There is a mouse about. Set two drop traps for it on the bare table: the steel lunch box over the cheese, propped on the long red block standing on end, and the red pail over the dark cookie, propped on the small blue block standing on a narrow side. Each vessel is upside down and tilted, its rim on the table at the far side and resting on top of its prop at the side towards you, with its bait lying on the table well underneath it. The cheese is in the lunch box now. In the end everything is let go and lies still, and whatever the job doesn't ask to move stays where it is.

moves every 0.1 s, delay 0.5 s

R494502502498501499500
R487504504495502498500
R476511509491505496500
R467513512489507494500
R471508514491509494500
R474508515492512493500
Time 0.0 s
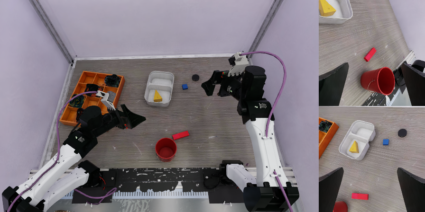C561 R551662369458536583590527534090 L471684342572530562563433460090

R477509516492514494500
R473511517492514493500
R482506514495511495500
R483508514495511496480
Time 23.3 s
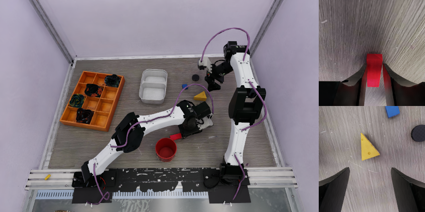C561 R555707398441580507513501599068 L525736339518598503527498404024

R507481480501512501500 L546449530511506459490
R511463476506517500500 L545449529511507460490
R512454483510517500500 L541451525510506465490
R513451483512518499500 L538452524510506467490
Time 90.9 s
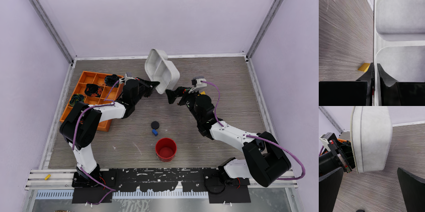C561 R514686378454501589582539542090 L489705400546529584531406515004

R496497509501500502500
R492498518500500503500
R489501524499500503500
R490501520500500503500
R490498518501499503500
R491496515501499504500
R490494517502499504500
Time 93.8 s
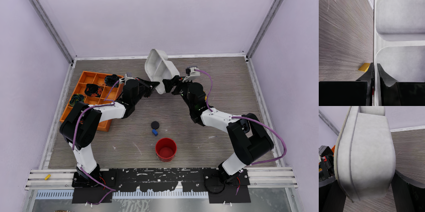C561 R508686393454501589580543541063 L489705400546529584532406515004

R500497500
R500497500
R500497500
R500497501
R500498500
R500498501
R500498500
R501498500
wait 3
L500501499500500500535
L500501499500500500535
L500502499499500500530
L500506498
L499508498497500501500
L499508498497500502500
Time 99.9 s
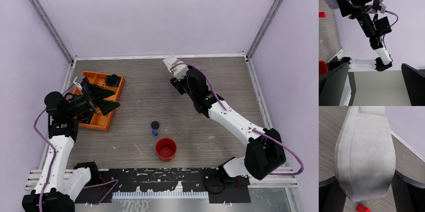C561 R524680390471537588575452545063 L454654347588500548502400496090

R524531489498502467490
R523529491500502467490
R521529493501502468490
R519530495501502469490
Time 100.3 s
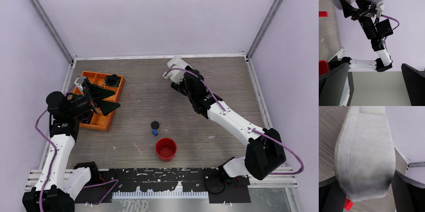C561 R527681389480539590560433543063 L454656348587501548502400499090

R515526496500502475490
R513525496499502478490
R511522496499502481490
R510521496500502483490
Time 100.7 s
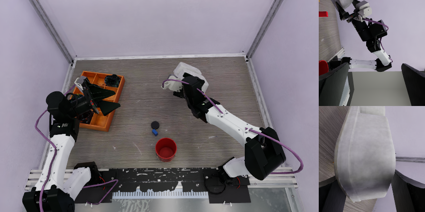C561 R532688387491543590539419543063 L454656348587501548502400499090

R509523495499503484490
R509522494498503485490
R508517494498503488490
R508516494498503489490
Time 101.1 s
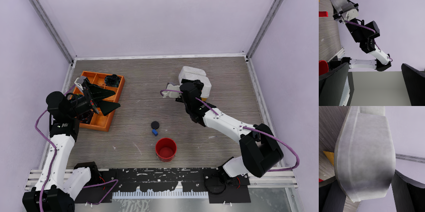C561 R535694387499542591520411541063 L454656348587501548502400499090

R508517494498503489490
R508520493497503488490
R507522493496502489490
R506519493496502490490
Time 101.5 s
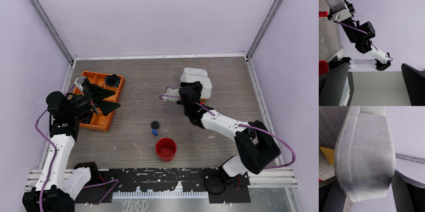C561 R536698387503541591511409540063 L454656348587501548502400499090

R506515493496502492490
R506513493497503493490
R506513493496503494490
R506514492496503494490
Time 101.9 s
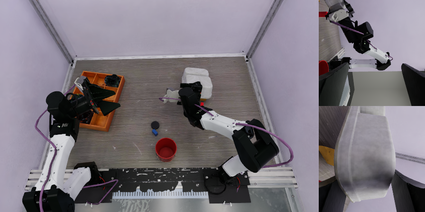C561 R537699387505539592507408539063 L454656348587501548502400498090

R505514493496502495490
R504512494496502495490
R503507496497501497490
R502503498
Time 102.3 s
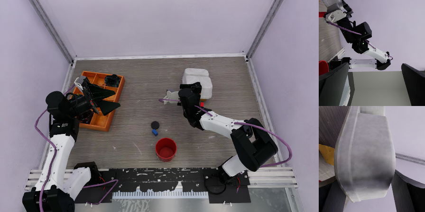C561 R537700387506538592505408538063 L454655348587501548502400498090

hold
hold
hold
hold
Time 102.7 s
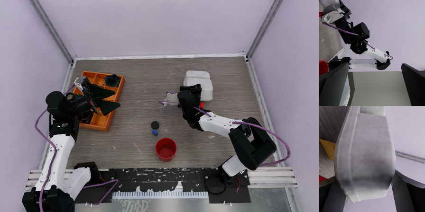C561 R538703386509540591502409540063 L454655348587501548502400498090

R500498501
R500498501
R500498501
R500497501
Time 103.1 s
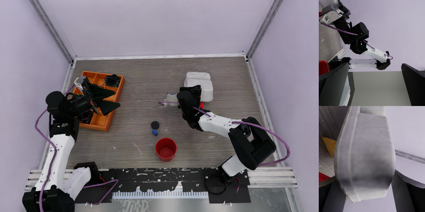C561 R538704385510542590501409542063 L454655348587501548502400498090

R500498501
R500498501
R500500502
R501503502501501500490
R502508504501502500490
R503513505501503500490
R504515505501504500490
R504515504501504499490
R505513502501504499490
R505511503502504500490
R505509502502504500490
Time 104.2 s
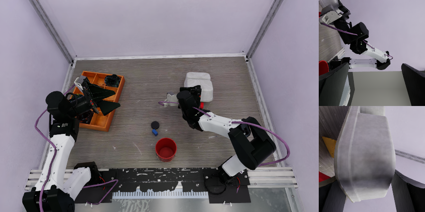C561 R538704385510542590501409542063 L454655348587501548502400498090

R505509501502503500490
R505509501502503500490
R505509501501503500490
R504508501
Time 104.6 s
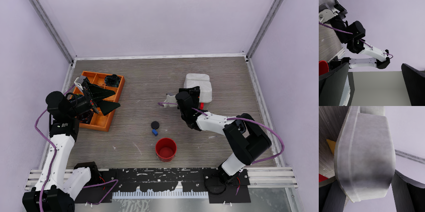C561 R538708386512542590500410543063 L454655348587501548502400498090

R504507500
R505505500
R505504500
R505505500
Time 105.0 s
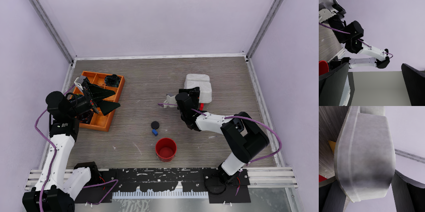C561 R538710386512542590500409542063 L454655348587501548502400498090

R505505500
R504504500
R504503500
R503501500
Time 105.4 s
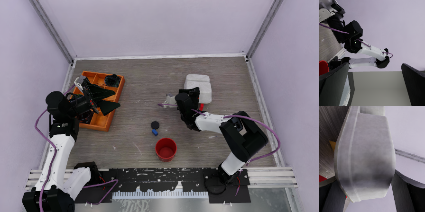C561 R538711387513542590500409542063 L454655348587501548502400498090

R502501500501501501528
R500501500500500501528
R499500500500500501527
R498504499
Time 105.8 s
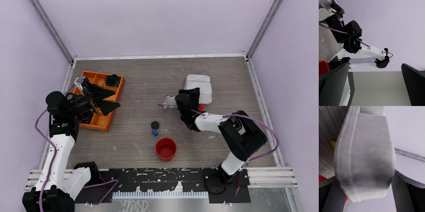C561 R539712387514541590500409542063 L454655348587501548502400498090

R498506498497498499500
R498506498497498499500
R498506499497498499500
R499506499497498499500
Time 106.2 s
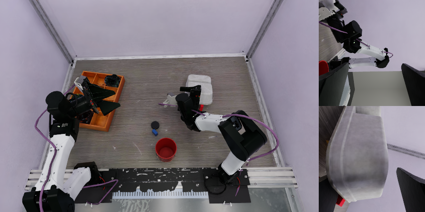C561 R539710387515539591502408539089 L454655348587501548502400498090

R499505499497498499500
R498505499498498499500
R499503499
hold
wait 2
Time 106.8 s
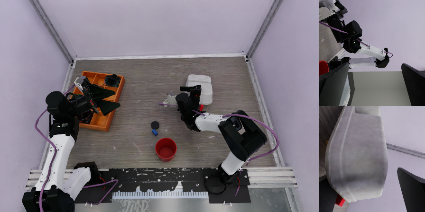C561 R539711387515539591502408539090 L454655348587501548502400498090

hold
hold
hold
hold
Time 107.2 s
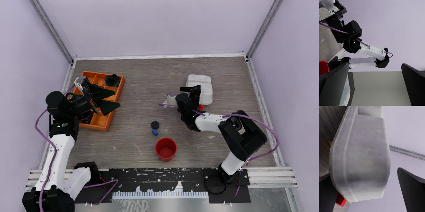C561 R539711387514540590502409540090 L454655348587501548502400498090

hold
R496500499500499500500
R492500498
R485501495499496500500
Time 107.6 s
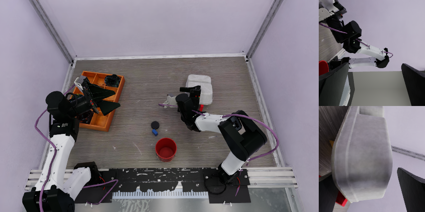C561 R539712387514541590501409541090 L454655348587501548502400498090

R480501493499494500500
R472501490499492500500
R467500488499491500500
R463500486499490500500
R461500484499489500500
R462496484500490502500
R464493484499492504500
